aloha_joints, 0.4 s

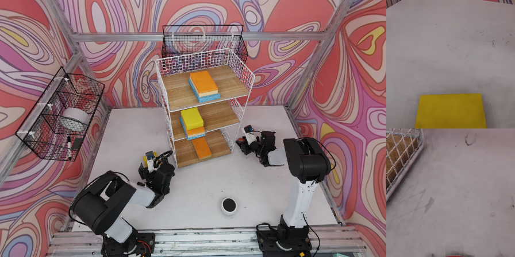R joints 1 119 48 40 -27 -15, 475 -216 12, 75 47 -46, 52 -85 0, 46. L joints -36 91 19 39 -55 -27, 324 241 66, 86 38 -32, 40 -92 -1, 91. Camera -107 51 857, 62 -1 -78, -2 -100 0
[-0.620, 1.595, 0.330, 0.682, -0.952, -0.477, 1.00, 0.024, 2.082, 0.837, 0.704, -0.466, -0.263, 0.50]

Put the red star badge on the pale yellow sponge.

[-0.620, 1.589, 0.329, 0.683, -0.951, -0.477, 1.00, 0.019, 1.980, 0.836, 0.556, -0.435, -0.263, 0.33]
